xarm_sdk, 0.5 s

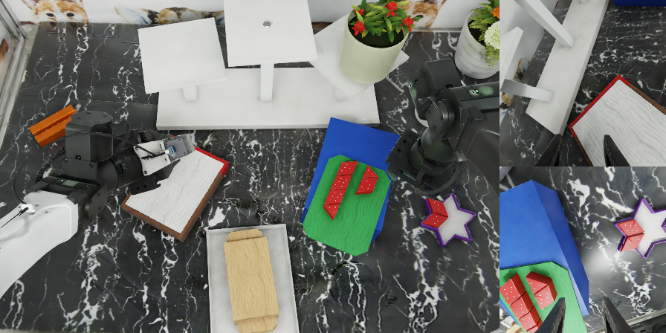R 306 -246 132, 6 2 -100, -56 -83 -5, 37. L 372 163 108, 61 -52 -59, -79 -34 -51, 39. Camera -17 6 836, 44 1 -90, 2 -100 -1
right.set_servo_cartesian([306.1, -246.0, 132.1, -177.3, -2.4, -34.0])
right.set_gripper_position(344)
left.set_servo_cartesian([372.3, 163.1, 108.4, -139.5, -38.6, -94.6])
left.set_gripper_position(366)

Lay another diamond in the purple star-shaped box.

right.set_servo_cartesian([308.5, -199.7, 141.4, -177.8, -1.8, -26.8])
right.set_gripper_position(358)
left.set_servo_cartesian([372.4, 162.9, 108.5, -139.5, -38.6, -94.6])
left.set_gripper_position(370)
